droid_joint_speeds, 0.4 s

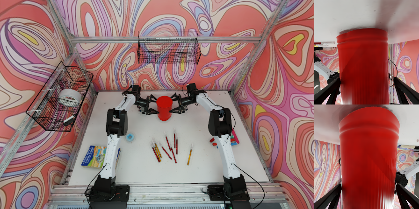R joints 12 151 133 -50 -69 111, 506 -30 111, -7 94 -33, -100 -9 -3, 93. L joints -10 153 134 -53 68 -107, 512 57 91, -5 -93 -36, 100 -7 3, 92. Camera -115 65 881, 63 -1 -77, -1 -100 0

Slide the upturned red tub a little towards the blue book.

[-0.07, -0.01, 0.03, -0.20, -0.02, -0.18, 0.00, 0.07, 0.02, 0.06, -0.22, 0.02, 0.18, 0.00]
